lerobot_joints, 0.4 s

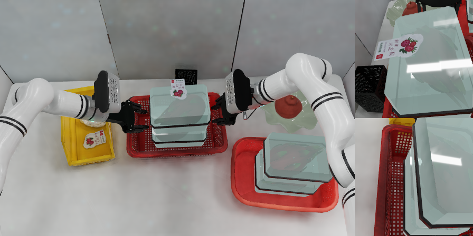R joints 57 97 -93 -41 -108 -74 91, 479 -106 155, 19 50 -84, 97 3 24, 33. L joints -45 -90 108 51 85 62 -92, 464 105 154, 25 -63 -74, -97 -11 -23, 34. Camera -3 3 967, 50 0 -87, 0 -100 -1
{"right_j1.pos": 56.8, "right_j2.pos": 97.1, "right_j3.pos": -93.1, "right_j4.pos": -40.7, "right_j5.pos": -108.1, "right_j6.pos": -74.0, "right_j7.pos": 90.7, "right_grip.pos": 53, "left_j1.pos": -44.6, "left_j2.pos": -90.5, "left_j3.pos": 107.7, "left_j4.pos": 51.1, "left_j5.pos": 85.2, "left_j6.pos": 61.7, "left_j7.pos": -91.8, "left_grip.pos": 55}

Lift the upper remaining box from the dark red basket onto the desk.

{"right_j1.pos": 57.7, "right_j2.pos": 97.6, "right_j3.pos": -93.4, "right_j4.pos": -43.3, "right_j5.pos": -108.9, "right_j6.pos": -74.7, "right_j7.pos": 94.2, "right_grip.pos": 53, "left_j1.pos": -45.8, "left_j2.pos": -90.4, "left_j3.pos": 108.3, "left_j4.pos": 53.9, "left_j5.pos": 86.5, "left_j6.pos": 61.2, "left_j7.pos": -95.9, "left_grip.pos": 56}
